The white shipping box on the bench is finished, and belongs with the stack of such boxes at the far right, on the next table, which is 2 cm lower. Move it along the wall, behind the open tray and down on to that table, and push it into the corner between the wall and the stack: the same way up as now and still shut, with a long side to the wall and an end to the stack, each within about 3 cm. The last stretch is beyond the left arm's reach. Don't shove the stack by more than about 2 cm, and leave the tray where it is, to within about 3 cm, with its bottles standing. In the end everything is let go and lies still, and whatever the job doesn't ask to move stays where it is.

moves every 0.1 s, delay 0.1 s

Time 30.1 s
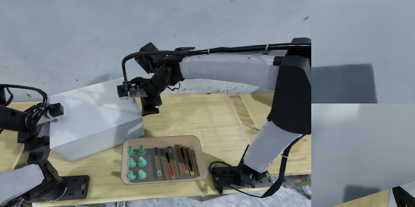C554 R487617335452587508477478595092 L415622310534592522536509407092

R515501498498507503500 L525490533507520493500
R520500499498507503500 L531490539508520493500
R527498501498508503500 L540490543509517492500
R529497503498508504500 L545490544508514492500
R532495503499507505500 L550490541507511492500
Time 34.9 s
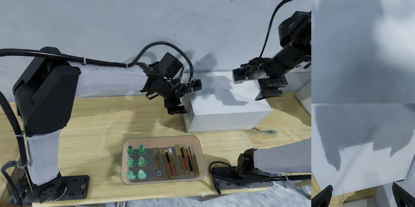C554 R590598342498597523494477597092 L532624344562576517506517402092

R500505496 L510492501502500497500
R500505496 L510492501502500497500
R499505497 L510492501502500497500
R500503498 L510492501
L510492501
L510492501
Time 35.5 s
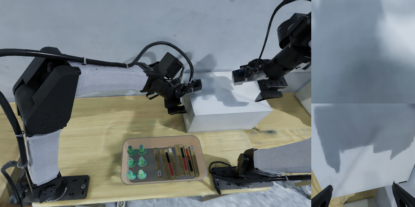C554 R590599341498598522494478597092 L532624344562576517507517402092

L510493501
R488501499499500499500 L497492500
R477501499499501498500 L484491499
R459501499498502496500 L460490497
R450501498498504494500 L438487495
R443502497498506493500 L423481498
R443502497498509492500 L419478498
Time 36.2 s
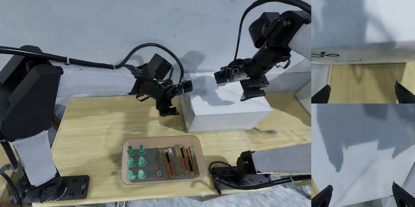C554 R574599341501598521486479597092 L522623342564575517507516402092

R443502499498511491500 L420478493
R442500504500512491500 L421480488501503501500
R440496508502512492500 L423480488502504500500
R439495508503512492500 L424480487502505500500
R441496509503511493500 L430482487503505500500
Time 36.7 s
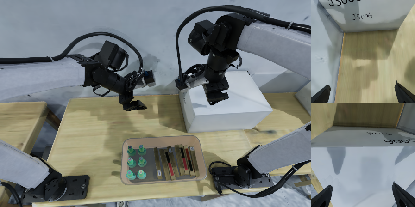C554 R546601338513598515486487598092 L489613341564575519511515402092

R445498508503510494500 L437484487503506499500
R458498508503509495500 L453489488503506499500
R468498507503507497500 L466493489503506499500
R482497507503506499500 L482495491504506499500
R490497507503504500500 L490496493503504499500
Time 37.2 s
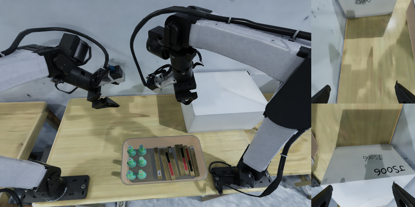C554 R528601338522596514491487599092 L468607339564575518509515402092

R495498506 L495498494502503499500
R496499506 L495499494
R496499505 L494500494
R496499505 L494500495
R496499505 L494500494
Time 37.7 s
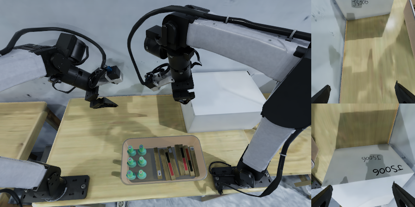C554 R527600338523596515494486599092 L467606338565574517506518402092

R496499505 L494500494
R496499505 L494500494
R497500504 L494500495
R498501502 L494500494
L496501495
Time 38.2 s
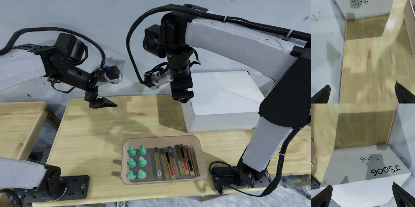C554 R526600339523596516494485599092 L467606338565574518506518402092

L496502495
L496502495
L496502495
L496502495
L496502495
L496502495
L497502496
